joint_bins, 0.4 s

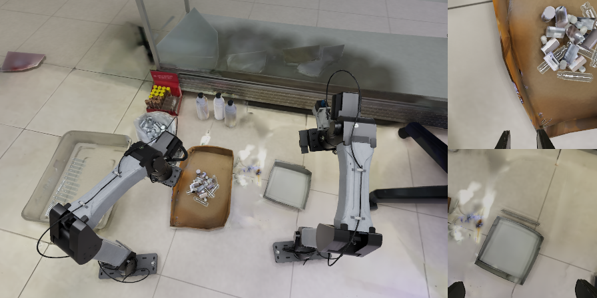R joints -12 77 98 -85 -6 -12, 270 -350 313, 45 0 -89, 2 -100 0, 92. L joints -36 88 79 -71 -4 -10, 253 138 172, 18 -5 -98, -43 -90 -4, 23. Camera -143 -40 989, 52 -2 -85, -8 -100 -2

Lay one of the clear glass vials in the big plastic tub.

128 128 128 128 128 128 255 110 152 136 134 131 124 61
